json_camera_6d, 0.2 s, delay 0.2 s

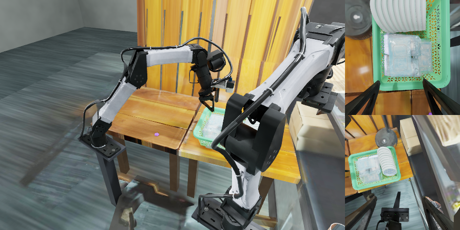R 371 -27 606, 30 47 83, 80 34 -49, 92. L 187 -48 929, 39 85 36, -38 50 -78, 83. Camera 641, 0 -82 -58
{"right": {"position": [0.371, -0.027, 0.606], "rotation": [0.516, -0.810, 0.279, 0.803, 0.344, -0.487], "gripper": 0.092}, "left": {"position": [0.187, -0.048, 0.929], "rotation": [0.839, -0.163, -0.519, -0.384, 0.499, -0.777], "gripper": 0.083}}

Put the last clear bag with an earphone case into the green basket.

{"right": {"position": [0.371, -0.028, 0.606], "rotation": [0.516, -0.810, 0.278, 0.803, 0.344, -0.486], "gripper": 0.092}, "left": {"position": [0.170, -0.085, 0.916], "rotation": [0.811, -0.200, -0.550, -0.383, 0.528, -0.758], "gripper": 0.084}}
